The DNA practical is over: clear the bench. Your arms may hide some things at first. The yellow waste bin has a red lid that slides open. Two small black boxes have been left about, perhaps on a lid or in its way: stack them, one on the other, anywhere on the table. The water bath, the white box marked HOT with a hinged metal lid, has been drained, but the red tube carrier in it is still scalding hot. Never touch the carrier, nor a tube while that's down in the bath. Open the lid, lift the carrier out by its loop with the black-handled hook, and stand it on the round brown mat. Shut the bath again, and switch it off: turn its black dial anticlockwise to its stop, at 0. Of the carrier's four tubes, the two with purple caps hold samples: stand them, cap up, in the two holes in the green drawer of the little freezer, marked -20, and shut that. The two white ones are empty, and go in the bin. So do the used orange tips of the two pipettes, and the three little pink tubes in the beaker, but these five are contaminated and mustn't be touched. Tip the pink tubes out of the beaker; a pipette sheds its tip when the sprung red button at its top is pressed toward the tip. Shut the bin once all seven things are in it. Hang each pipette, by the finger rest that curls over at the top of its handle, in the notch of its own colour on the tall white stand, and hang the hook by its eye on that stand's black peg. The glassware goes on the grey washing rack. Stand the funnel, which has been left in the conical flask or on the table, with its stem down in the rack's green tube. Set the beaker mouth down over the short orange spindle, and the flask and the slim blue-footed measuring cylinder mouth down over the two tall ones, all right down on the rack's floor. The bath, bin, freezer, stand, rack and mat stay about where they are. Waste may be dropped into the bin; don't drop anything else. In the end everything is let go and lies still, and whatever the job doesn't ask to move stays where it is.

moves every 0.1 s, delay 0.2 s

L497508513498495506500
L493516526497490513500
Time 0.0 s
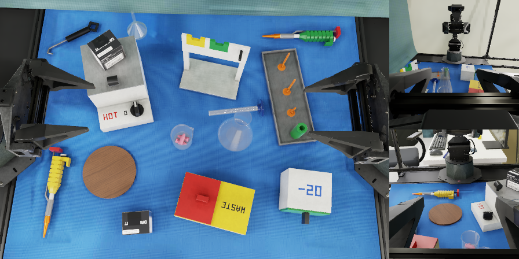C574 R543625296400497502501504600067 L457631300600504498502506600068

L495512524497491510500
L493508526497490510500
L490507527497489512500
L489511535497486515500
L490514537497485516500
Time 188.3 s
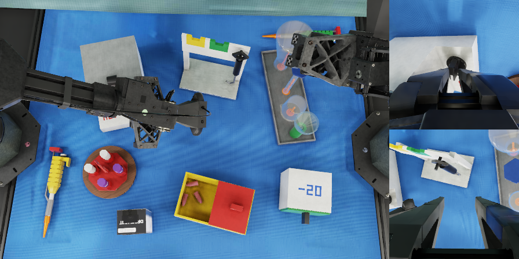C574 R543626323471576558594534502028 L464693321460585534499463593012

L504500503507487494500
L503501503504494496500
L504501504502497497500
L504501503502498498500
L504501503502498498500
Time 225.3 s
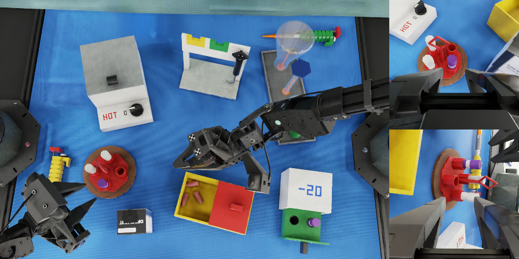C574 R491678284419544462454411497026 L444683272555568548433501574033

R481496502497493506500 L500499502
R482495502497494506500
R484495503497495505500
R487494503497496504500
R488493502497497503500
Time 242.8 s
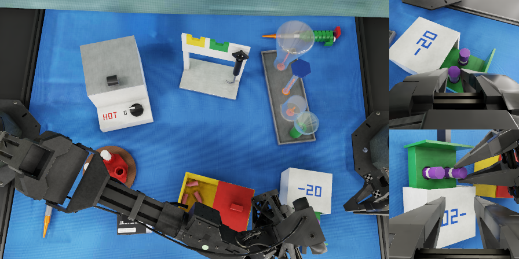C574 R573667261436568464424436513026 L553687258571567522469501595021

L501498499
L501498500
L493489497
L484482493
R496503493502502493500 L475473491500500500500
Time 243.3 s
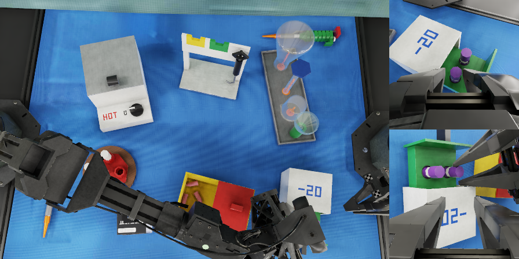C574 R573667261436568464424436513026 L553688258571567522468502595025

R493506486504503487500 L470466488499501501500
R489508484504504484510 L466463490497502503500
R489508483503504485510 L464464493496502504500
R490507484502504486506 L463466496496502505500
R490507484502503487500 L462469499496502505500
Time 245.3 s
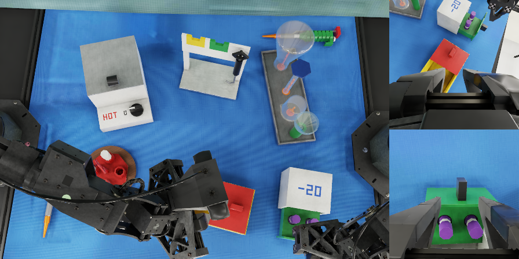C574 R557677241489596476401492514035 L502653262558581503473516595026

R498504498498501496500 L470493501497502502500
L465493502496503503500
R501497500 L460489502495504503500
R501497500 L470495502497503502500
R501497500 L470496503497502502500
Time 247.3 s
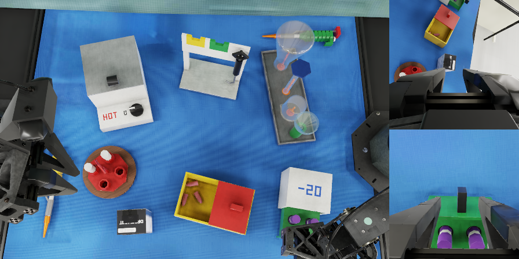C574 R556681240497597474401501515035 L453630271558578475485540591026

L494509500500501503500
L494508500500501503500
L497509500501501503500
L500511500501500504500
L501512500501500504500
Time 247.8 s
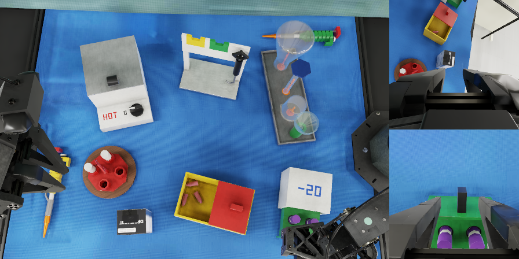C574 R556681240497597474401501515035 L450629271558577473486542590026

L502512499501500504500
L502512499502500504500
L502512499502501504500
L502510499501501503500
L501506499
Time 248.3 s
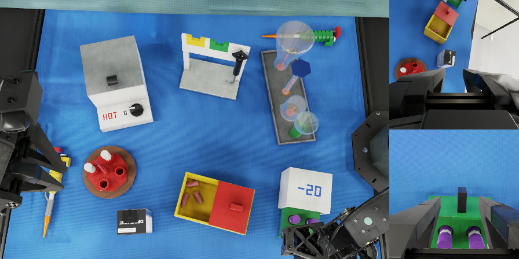C574 R556681240497597474401501515035 L449630272557578473486542590026

L501503499
hold
hold
hold
hold
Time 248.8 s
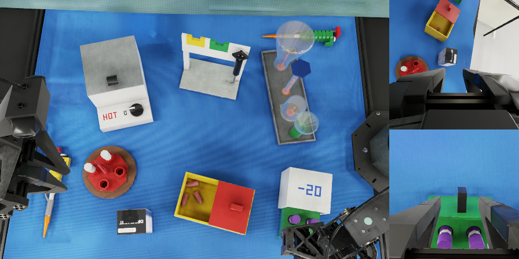C574 R556681240497597474401501515035 L450632271555579473486541590026

R499508500
R498517500
R499526500501501499500
R499529501501502498500
R501520511
R503512520
R503506527
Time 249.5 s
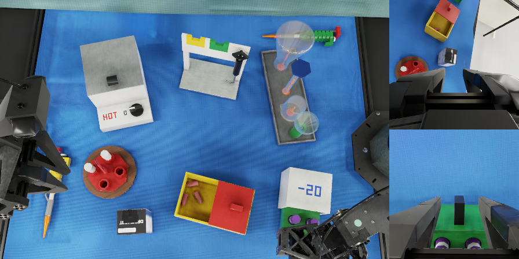C574 R555687239496596474401501516035 L450632271555579473486541590026

R503502529
R504501527
R504502524
R504502520
R503502513
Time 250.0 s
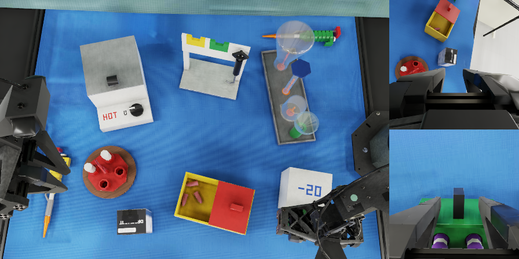C574 R556689249497596474401501516035 L450632271555579473486541590026

R503502511
R503502510
R503502512
R503502512
R503502512
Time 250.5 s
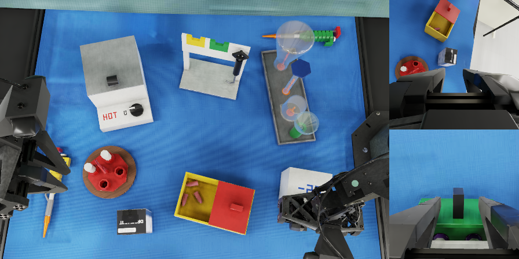C574 R557689254496596474401501516035 L450632271555579473486541590026

R503503512
R502502508
R502503505
R502503503
R502503503
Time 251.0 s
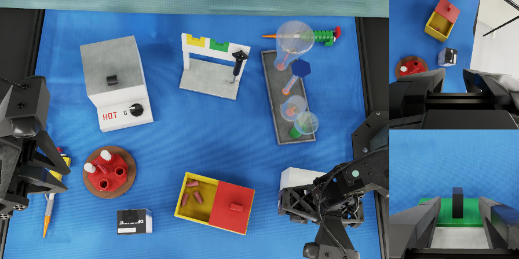C574 R557689257496596474401501517035 L450632271555579473486541590026

R502503503
R502503503
R502503503
R502502502
R501502502
R501501502
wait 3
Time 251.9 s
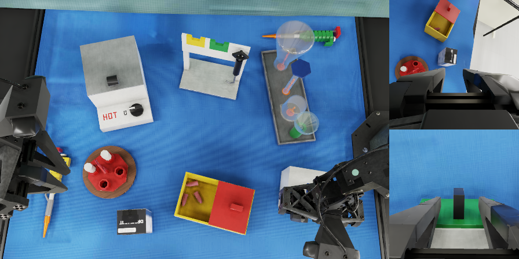C574 R558689258497596474401501517035 L450632271555579473486541590026

hold
R500487496 L492500488500505500500
R499473491 L485500475500511500500
R486464490498502502500 L480500467500515500500
R473461490496504504500 L478500467500515500500
R474469493496505504500 L483500476500511501500
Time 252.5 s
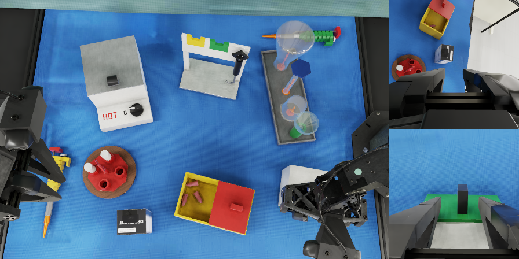C574 R558686258499597475402504519035 L447632267553579469492541591026

R468478500496506504500 L485500480500509501500
R462484503497506503500 L487500481500509500500
R456488507497507503500 L485500477500510500500
R466490503497505502500 L489500482500508500500
R466491504497505503500 L494500491500504500500
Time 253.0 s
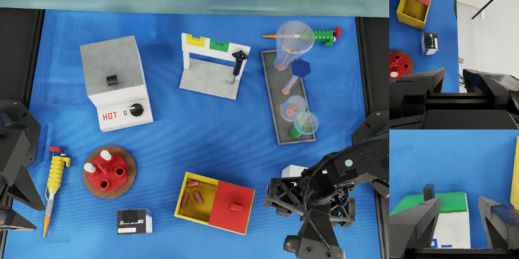C574 R547677259495596473404503527035 L440632256547579461508540591026

R463492505497505502500 L499499497
R456493509496506503500
R466493506497504503500
R466492506497505503500
R462492506496505503500 L500498499
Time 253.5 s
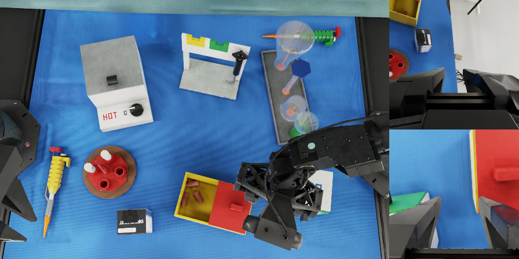C574 R533677265493595471406503535035 L438632253545579459512540591026

R456492509495506504500
R466492507496505504500
R466491506496505504500
R461490506495505504500
R455490509494507505500
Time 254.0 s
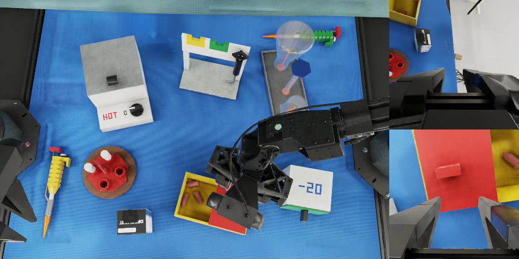C574 R520678270489594468410504543035 L438632253545579459512540591026

R466490506496505505500
R466490507496505505500
R461490507495505506500
R455489510495506506500
R465489508496505506500
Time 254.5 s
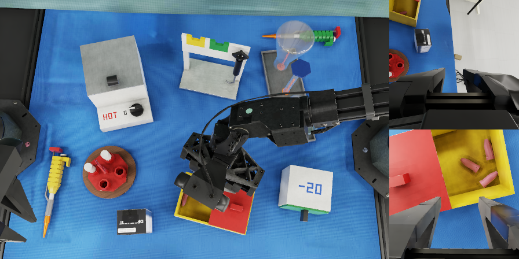C574 R506678275484592465414505550035 L438632253545579459513540591026

R466489507496505506500
R462488508495505507500
R456487512495507508500
R466487509496505506500
R465486509496505507500
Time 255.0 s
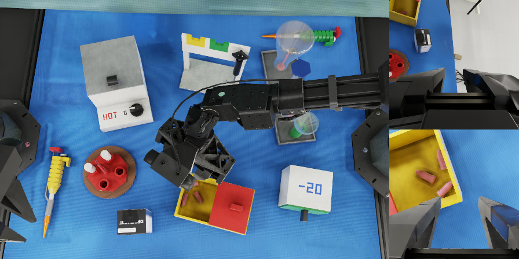C574 R493679282477590462418504558035 L438632253545579459513540591026

R462486510495506508500
R456484514494507509500
R466483510496505508500
R466484510496505508500
R461484509494506509500
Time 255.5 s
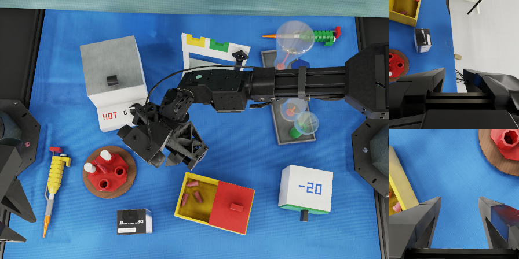C574 R480680289469586459424503564035 L438632253545579459512540591026

R458485511494507509500
R466483510495506508500
R470486504496505508500
R473488499496504507500
R474489496496504507500
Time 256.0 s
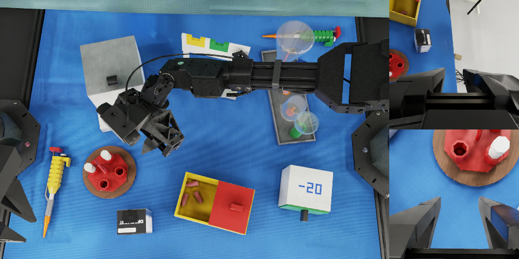C574 R467681296461582457429503570035 L438632253545579459512540591026

R477487496497504507500
R479485497497503507500
R481484497498502507500
R483483497498502506500
R483482497498502506500
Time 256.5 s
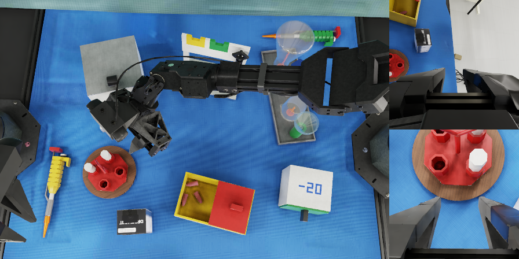C574 R461685297456579456433504574035 L438632253545579459512540591026

R484482497498502506500
R484481497498502506500
R486480497498502506500
R488479496499501506500
R491478496499501505500
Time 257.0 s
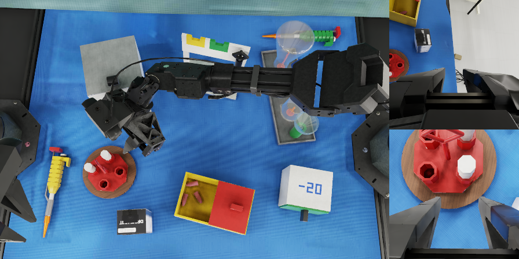C574 R457687297454577456434504575035 L438632253545579459513540591026

R491477496499501506500
R491477496499501506500
R491477496500500505500
R494480496500500504500
R496483496500499503500
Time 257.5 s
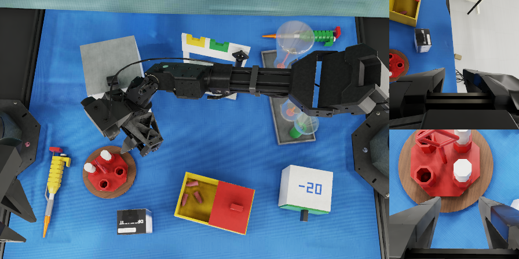C574 R456686297453576456435504576035 L438632253545579459513540591026

R497487497
R498488498
R499492498
R500495498
R500499498
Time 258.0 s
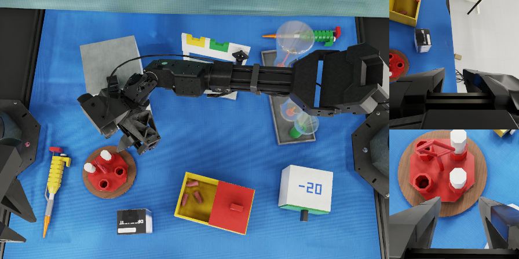C574 R455683297451575456435502576035 L438632253545579459513540591026

hold
hold
hold
hold
hold
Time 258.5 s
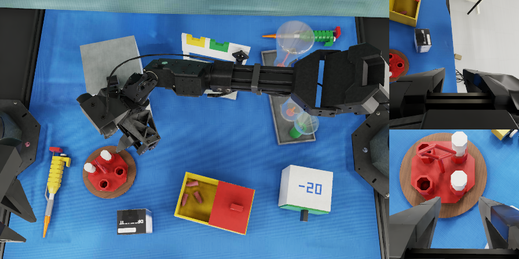C574 R455682297451575456435502576035 L438632253545579459513540591026

hold
R497506497
R493511494
R492516493
R493523493
R495524495
R498522498
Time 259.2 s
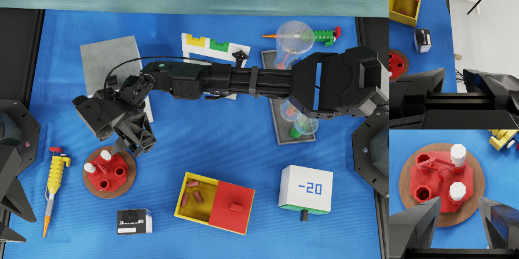C574 R452681295449574456435500576035 L438632253545579459513540591026

R498520498
R498521498
R497521497
R497522496
R498520497
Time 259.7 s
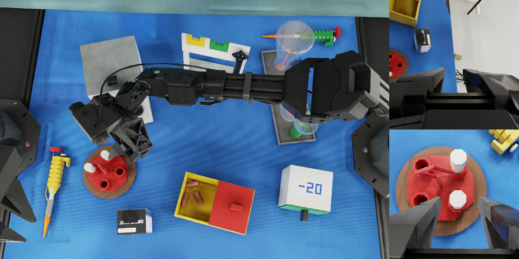C574 R450684293449574456435500576035 L438632253545579459513540591026

R500518499
R501516501
R501516502
R501516501
R502516501
R501511501
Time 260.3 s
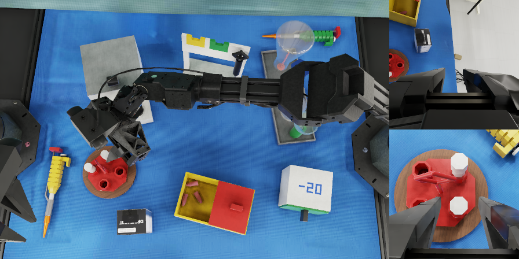C574 R449686292449574456435501576035 L438632253545579459513540591026

R501507501
R501504501
R501502501
hold
hold
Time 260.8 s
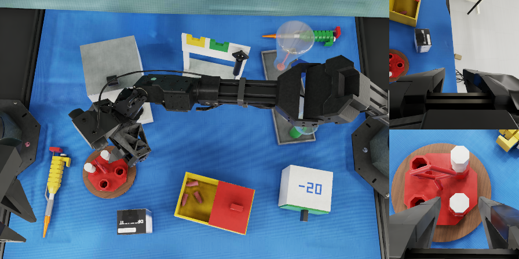C574 R450689292450575456435502576035 L438632253545579459513540591026

R500501501500501501465
R500501500500500501465
R501501499500500500478
R501499499500500500484
R501500500500500500484
R501500500500500500484
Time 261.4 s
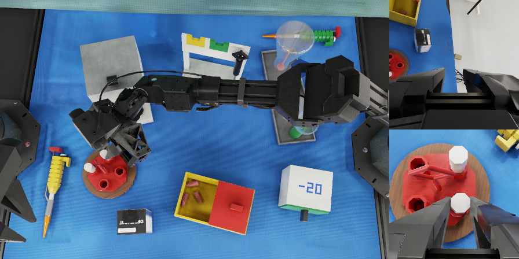C574 R449689292450574456435501576016 L438632253545579459513540591026

R501500499504500500490
R501500498507500500490
R501496498506500500490
R501493499503500500490
R501487500
R500481501
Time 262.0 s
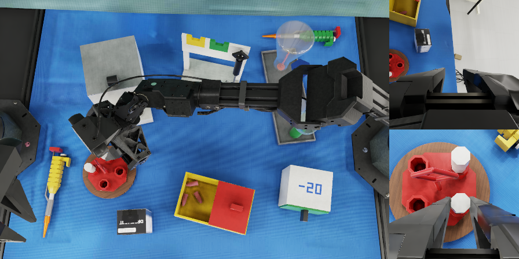C574 R449689292450577460435497576016 L438632253545579459513540591026

R499477501
R498472501
R495467501500500503490
R494464501500500504490
R494470500500500504490
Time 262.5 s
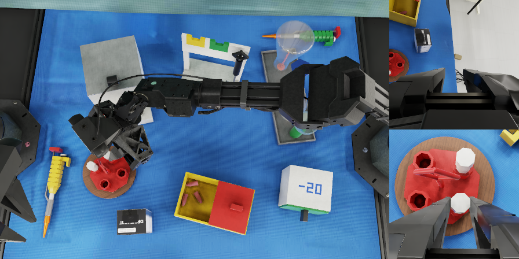C574 R451688292453579460435499576016 L438632253545579459513540591026

R494474501501501504490
R495479501501501504490
R494479501500500504490
R495480500500500504490
R495482500500500504490
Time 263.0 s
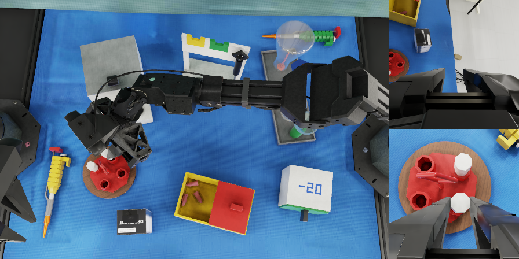C574 R451684292453579460435499576016 L438632253545579459513540591026

R496485501500501503490
R497489500
R498494500
R499498500
hold
